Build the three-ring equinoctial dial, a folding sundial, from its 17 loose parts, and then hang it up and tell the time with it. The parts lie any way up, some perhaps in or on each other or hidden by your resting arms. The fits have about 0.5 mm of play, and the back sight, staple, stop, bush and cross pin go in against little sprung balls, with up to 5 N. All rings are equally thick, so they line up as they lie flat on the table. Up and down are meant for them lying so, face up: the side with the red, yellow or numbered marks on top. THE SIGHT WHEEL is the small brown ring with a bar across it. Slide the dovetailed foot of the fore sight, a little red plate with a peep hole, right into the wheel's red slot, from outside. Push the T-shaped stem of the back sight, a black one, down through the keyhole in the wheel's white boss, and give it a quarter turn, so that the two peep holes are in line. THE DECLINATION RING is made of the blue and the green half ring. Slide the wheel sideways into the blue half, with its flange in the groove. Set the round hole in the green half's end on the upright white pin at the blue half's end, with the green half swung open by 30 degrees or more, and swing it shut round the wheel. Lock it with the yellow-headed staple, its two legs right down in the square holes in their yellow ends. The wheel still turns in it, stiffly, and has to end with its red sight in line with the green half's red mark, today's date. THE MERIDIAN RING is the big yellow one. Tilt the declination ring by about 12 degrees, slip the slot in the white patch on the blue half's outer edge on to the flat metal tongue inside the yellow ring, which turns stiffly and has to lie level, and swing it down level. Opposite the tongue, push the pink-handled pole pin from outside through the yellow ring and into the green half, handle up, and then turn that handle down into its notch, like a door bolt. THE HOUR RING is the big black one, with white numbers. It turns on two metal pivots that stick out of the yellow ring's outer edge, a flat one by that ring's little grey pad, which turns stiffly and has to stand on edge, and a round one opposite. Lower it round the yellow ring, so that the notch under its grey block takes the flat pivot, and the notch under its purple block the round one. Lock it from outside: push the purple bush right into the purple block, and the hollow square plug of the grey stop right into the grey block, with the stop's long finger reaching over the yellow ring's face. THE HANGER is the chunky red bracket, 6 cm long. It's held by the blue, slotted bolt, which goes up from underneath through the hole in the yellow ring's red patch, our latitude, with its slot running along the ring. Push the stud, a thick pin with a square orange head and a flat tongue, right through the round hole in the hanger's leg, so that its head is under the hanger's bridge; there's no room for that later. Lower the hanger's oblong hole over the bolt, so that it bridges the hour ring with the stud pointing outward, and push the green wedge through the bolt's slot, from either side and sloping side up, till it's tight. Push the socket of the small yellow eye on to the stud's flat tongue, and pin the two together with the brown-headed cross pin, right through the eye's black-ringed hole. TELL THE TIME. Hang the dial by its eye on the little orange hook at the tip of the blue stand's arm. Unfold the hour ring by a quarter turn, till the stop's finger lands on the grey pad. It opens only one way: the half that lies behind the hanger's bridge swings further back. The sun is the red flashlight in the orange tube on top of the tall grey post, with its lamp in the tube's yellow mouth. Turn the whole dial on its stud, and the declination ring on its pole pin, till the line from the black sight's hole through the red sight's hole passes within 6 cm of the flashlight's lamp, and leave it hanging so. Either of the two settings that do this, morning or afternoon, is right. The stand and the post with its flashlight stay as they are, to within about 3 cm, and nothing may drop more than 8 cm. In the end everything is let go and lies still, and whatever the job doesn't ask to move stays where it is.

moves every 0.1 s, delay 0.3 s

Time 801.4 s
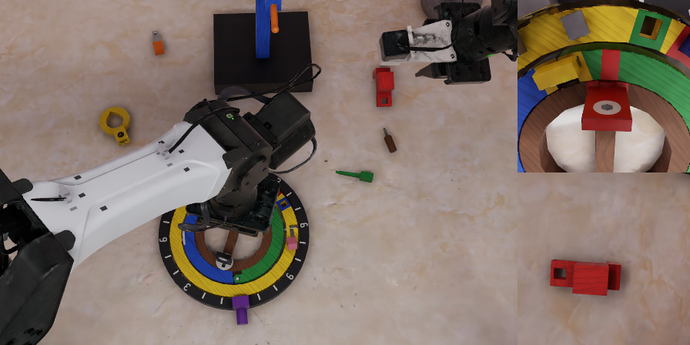C567 R556685368463589525487468594033 L493699314499600502597502476026

R499504500
R500504500
R500504500
R499504498500503500500
R498504496501506500500
R499504492500507500500
R500499491501508500500
R500489496504506500500
R500485499505504499500
